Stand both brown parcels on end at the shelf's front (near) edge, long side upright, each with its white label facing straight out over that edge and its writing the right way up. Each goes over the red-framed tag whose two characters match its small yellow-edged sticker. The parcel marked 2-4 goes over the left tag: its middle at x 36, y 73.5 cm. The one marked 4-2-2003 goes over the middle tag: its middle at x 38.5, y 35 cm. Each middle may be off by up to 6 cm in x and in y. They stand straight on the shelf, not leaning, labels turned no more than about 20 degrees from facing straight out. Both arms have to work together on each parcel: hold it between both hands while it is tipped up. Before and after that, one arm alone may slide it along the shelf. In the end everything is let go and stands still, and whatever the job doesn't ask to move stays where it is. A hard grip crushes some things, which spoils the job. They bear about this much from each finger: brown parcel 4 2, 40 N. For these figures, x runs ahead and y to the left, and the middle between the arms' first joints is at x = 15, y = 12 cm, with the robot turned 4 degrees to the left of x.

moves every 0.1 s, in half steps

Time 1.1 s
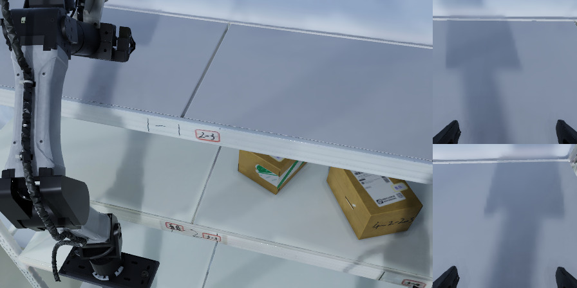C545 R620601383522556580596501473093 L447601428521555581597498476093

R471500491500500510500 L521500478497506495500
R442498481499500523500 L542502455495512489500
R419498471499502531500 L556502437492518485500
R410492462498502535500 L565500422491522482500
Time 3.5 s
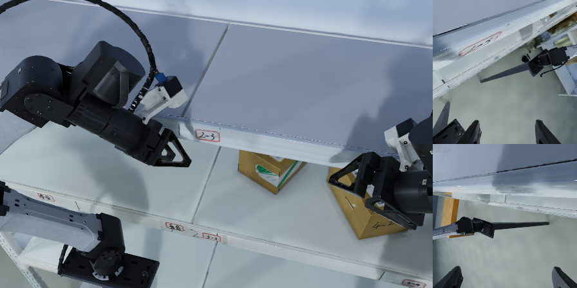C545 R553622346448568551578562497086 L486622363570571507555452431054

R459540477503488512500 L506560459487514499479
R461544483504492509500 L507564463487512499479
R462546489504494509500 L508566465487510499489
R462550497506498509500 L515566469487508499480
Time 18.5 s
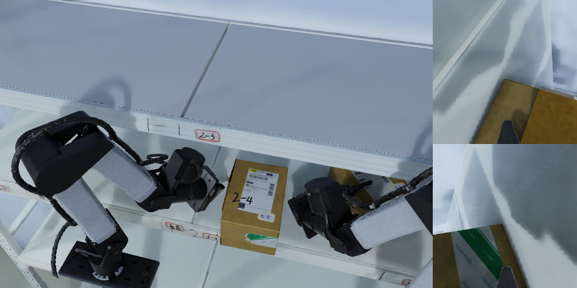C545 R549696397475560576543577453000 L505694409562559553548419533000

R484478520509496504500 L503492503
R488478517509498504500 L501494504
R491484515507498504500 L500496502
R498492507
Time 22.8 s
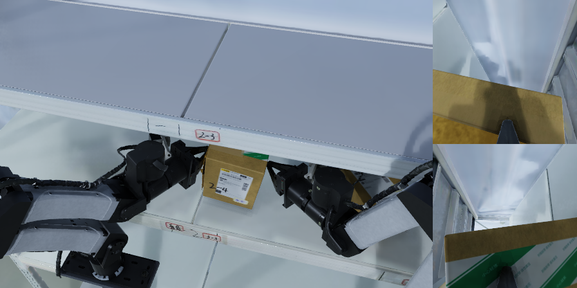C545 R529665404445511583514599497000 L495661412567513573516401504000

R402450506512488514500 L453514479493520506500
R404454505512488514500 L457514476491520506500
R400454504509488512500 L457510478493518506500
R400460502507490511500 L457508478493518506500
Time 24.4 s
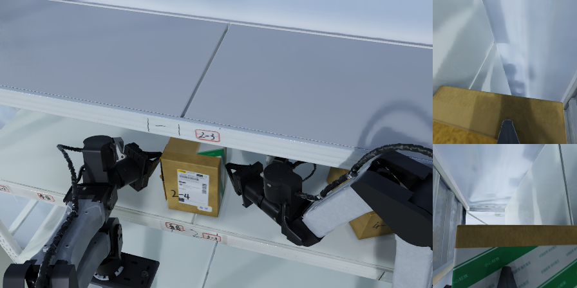C545 R508669405442517580518598492000 L466671416558530576524405520000

R529552485485504491500 L479536499490512511500
R514576490485504489500 L500558492486516512500
R506584492485502489500 L510562491486516512500
R505580497485504489500 L513556493488514511500
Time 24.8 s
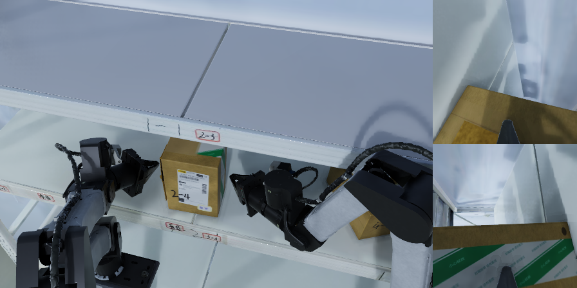C545 R510680404444526578524596485000 L464681416559541569529409529000

R506548499491504496500 L510532498496512507500
R502530500496504499500 L511520501500510508500
R500524500498504499500 L511516501502510508500
R498524500 L513518501499508506500
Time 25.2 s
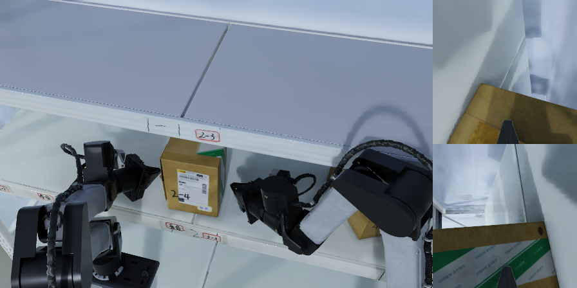C545 R510687404446532578527594480000 L465686415560546565533411532000

R496520501498504499500 L508520500499506506500
R492512502 L509518502499504506500
R490508502499504502500 L505514503499504506500
R491508504 L505514505499504506500
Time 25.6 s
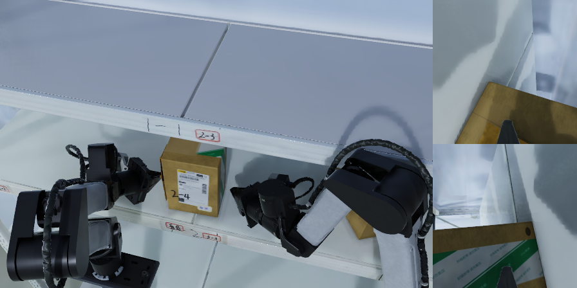C545 R510691404447534577528593478000 L466689415561549562536413534000

R491508504499502502500 L505514503499504506500
R492506502 L505508505501504506500
R492498502 L503504503
R492496502 L503500503
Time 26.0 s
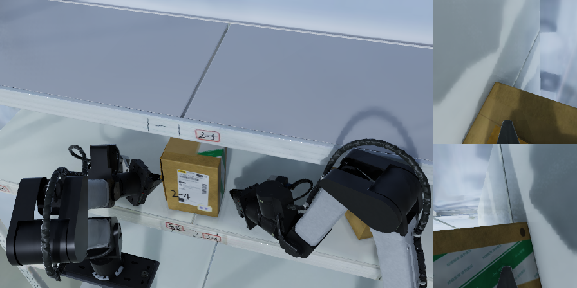C545 R510693404447535577528593477000 L466692414561551561537414536000

R492494502 L503498503
R492494502
R494494501
R494494501
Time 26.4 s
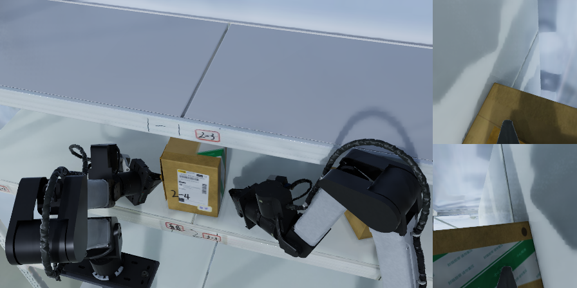C545 R509692404447535577528593477000 L466691415561551561538414534000

R498494500
hold
hold
hold
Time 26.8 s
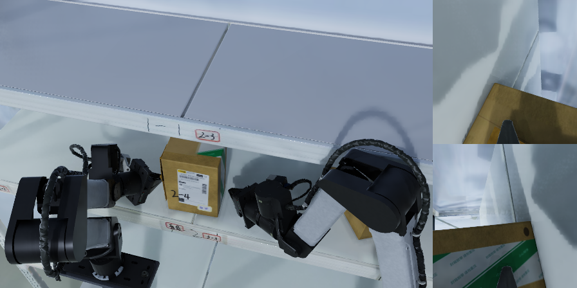C545 R509692404447534578527594477000 L466692415560551561539414534000

R484500504500500498500 L516498490497508495500
R469500510499498496500 L532498480496518491500
R465500507497496497500 L539496476495524487500
R473508498495494495500 L539490474496526483500
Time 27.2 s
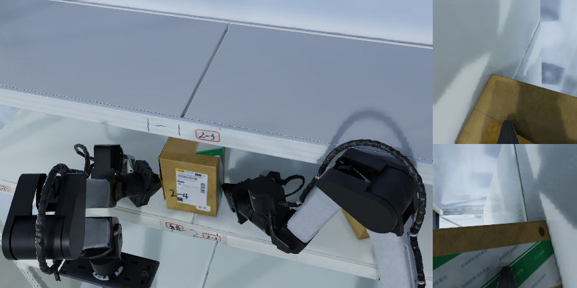C545 R504689406446531578526594480000 L469692413565551556539414534000

R481514490492492494500 L537484476499526480500
R478512487492488494500 L539480474500530475500
R453510493494488493500 L512480481502524475500
R427506497495486495500 L483480488503518472500
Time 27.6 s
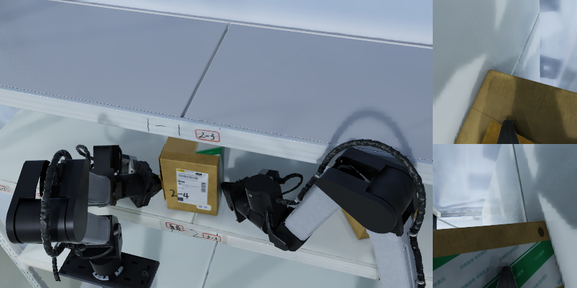C545 R503689408448533579527594479000 L469693413569548554536412532000

R402504502497484495500 L460480496506510474500
R390506498497482495500 L449480502509506477500
R390506496497482497500 L448478505514504480500
R392504496497482497500 L450478504516504482500
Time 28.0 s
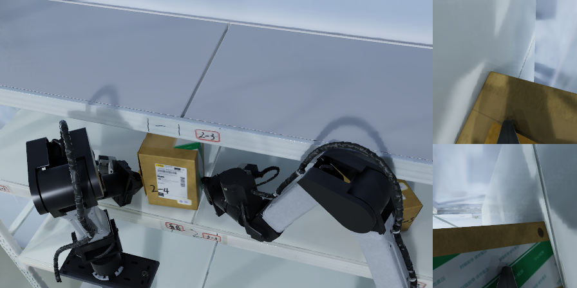C545 R490689412447533578529594480000 L455693416566544561530410533000

R394506495497482497500 L448478505518504481500
R394506495497482495500 L448478507518502481500
R394506495497482495500 L449478509516500482500
R394506497499482494500 L449478509514498482500
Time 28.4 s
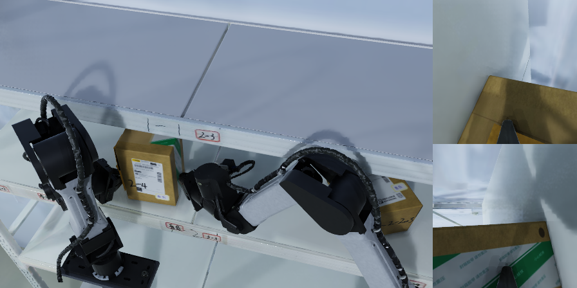C545 R476689415445533577530593481000 L441693421561540568529409528000

R396506497501484494500 L449478509514498482500
R396506495501482494500 L447478509512496483500
R396506495502480493500 L447478509512496483500
R398506494502478491500 L447480509510496481500
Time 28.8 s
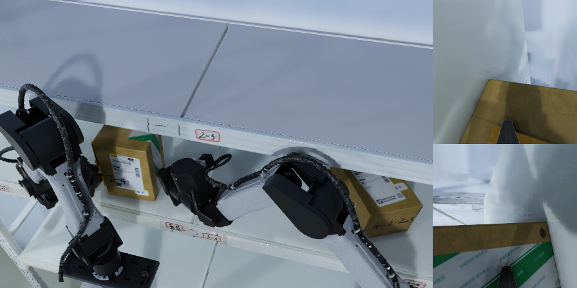C545 R462689419444532576531594483000 L427693425555538574530408524000

R395506493504478491500 L447480511510496481500
R392506490506476490500 L446482513508494482500
R405506484506476490500 L457482509506494484500
R413502480510474489500 L463484507504496484500
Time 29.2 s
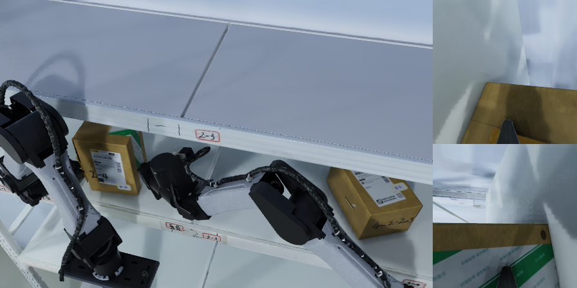C545 R450689423442530576533594488000 L415693428551536578532408522000

R416498477511472487500 L467486506504496484500
R452512481513478478500 L465486509504496491500
R490526484511484468500 L463484509505494497500
R530518472512484464500 L472484495499492496500
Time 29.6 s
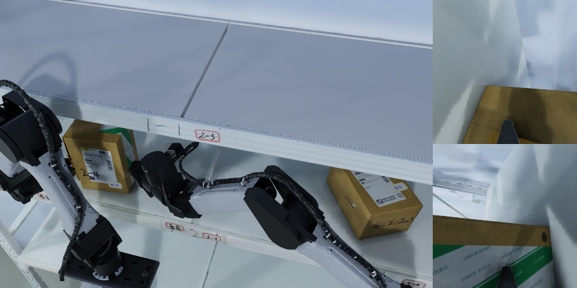C545 R445690424441530575541591496000 L409693430548536580534408521000

R559506465514484464500 L475484481493488496500
R560488469511486470500 L478486479490488494500
R559438481518488483500 L476484471487484497500
R560410493524490488500 L477480465486484501500
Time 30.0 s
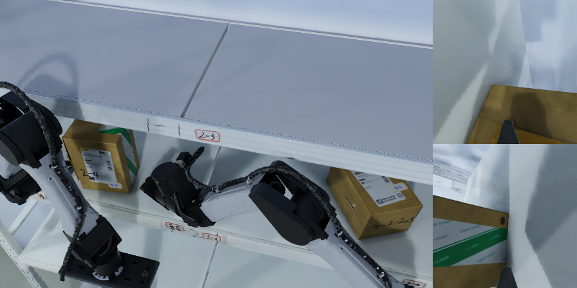C545 R455697417443540572557582501000 L405692428543540581533410527000

R574418490523492486500 L475480459486480501500
R585430493525494484500 L480482451482480500500
R589442494524494482500 L489488447479478499500
R591450494524494480500 L493490446479478497500
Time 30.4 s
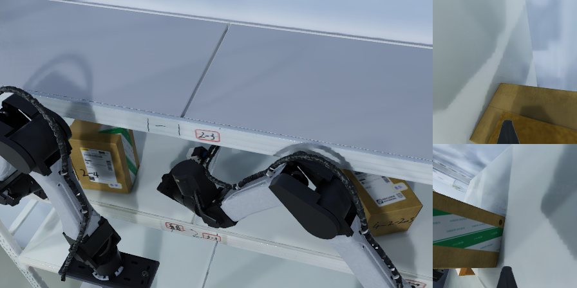C545 R468691414444539573565575509000 L400689422533547582536414536000

R589448494526494479500 L501488444477478498500
R589444492526492479500 L505488445476478496500
R589444492526492479500 L509488446476478496500
R589446492526492479500 L522490449476476494500
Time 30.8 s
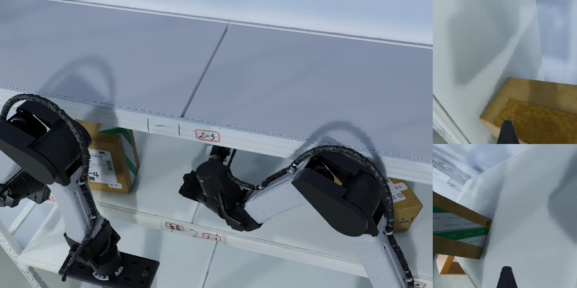C545 R482687412447539576573566518000 L400687415522556580537420546000

R588450491528492479500 L534492453476476494500
R588456489526490479500 L541492457475478492500
R587458487526490479500 L548494461475478492500
R587456487526490479500 L553496466477480489500
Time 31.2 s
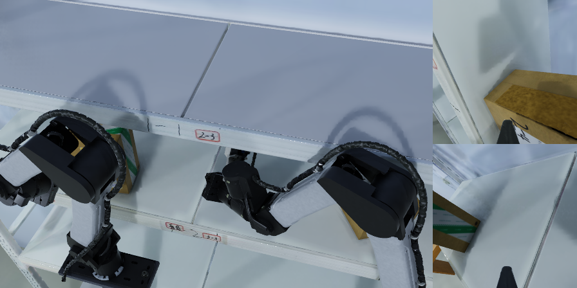C545 R496683409450537578580555526000 L404684410512564576536426557000

R585454485528490479500 L562498468477480489500
R587456485528490479520 L565500472478480487500
R587458485527492477520 L567502471478480487500
R587462485525492477515 L567506471478480487500
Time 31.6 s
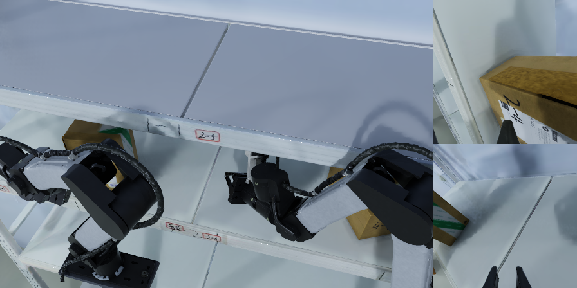C545 R510679407452534581585542533019 L414682408507569572535431564000

R586462483525492477521 L569510471478480487500
R586464481525492477521 L567512469480478486500
R585468479525492477512 L564514468480478486500
R585468479524492480521 L558516467480476486500
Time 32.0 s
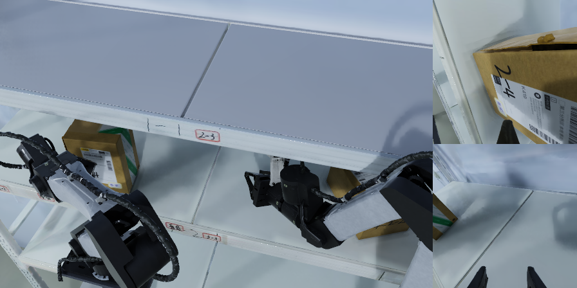C545 R524675404455530584588529537044 L424681406504572569534434567000

R585470479524492480521 L554516468482476486500
R583470479524492480512 L550520467482476486500
R583472477524492480521 L544520469485474487500
R581474476521492478520 L538520470487474489500
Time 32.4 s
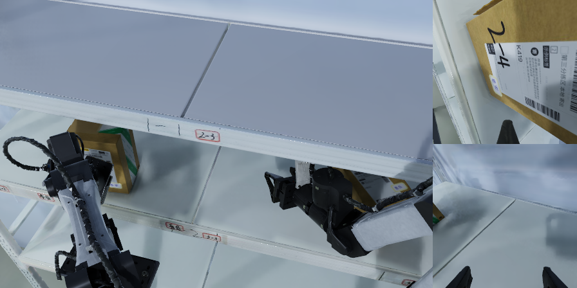C545 R539671403458525587591516539074 L435681404505574567532436570000

R580476474521492478511 L530520472489474490500
R578478475520494481514 L521520478492472492500
R580488472516494480514 L517520485494472493500
R578496473512494481508 L514518490497472495500
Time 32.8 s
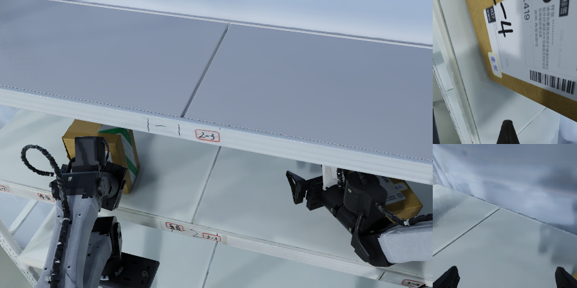C545 R554666401462518591592505538092 L443683402506576565529436571000

R578498473510496483500 L508516500501470496520
R575506471506496484500 L505512511508468498520
R573512470503494487500 L503510520512468499515
R571516470500496490500 L502508526516468500521
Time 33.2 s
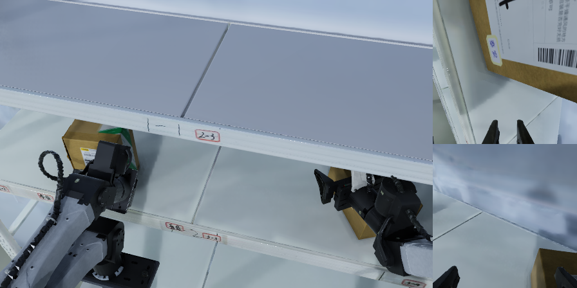C545 R570662399468512594595497532092 L448686402504575567527435571024

R569520471499496494500 L499506531516466500521
R565524470495494497500 L500506533519466502511
R565528472492496502500 L498502535523466501521
R564526474493494506500 L500500535525468502520
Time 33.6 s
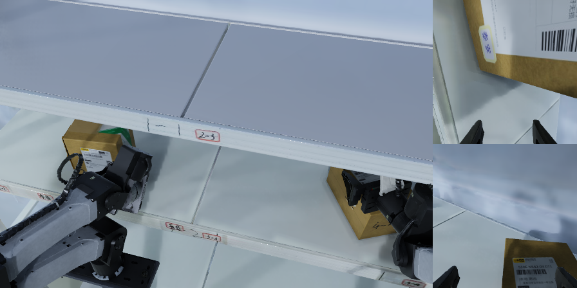C545 R585662397475511596597495526092 L451689406498571571523432569054

R560526475492494508500 L498498535527468502511
R560526477491494513500 L498494535530470503511
R553520481493494514500 L494494532529470501510
R546510485495494514500 L491490531527472502506
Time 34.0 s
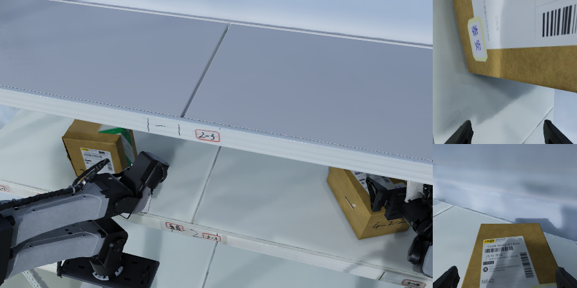C545 R599667395480516597598503520092 L453691410489564576520426564069

R533500490499492511500 L490488527525474500500
R525490494500492510500 L487486524521478501500
R519494495500492510500 L486488520519480502500
R517498496499492511500 L483490516515482502500
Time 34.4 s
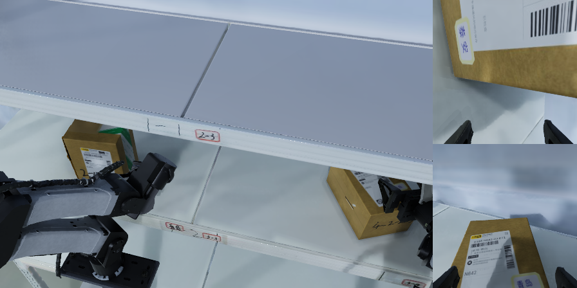C545 R605668394480516597598508519092 L454690413483557580516421559069

R514498497498492509500 L484494512511484503500
R512496497500494508500 L484496510509486504500
R509496496500494508500 L485496508509488504500
R509502494498496509500 L485496506509488504500
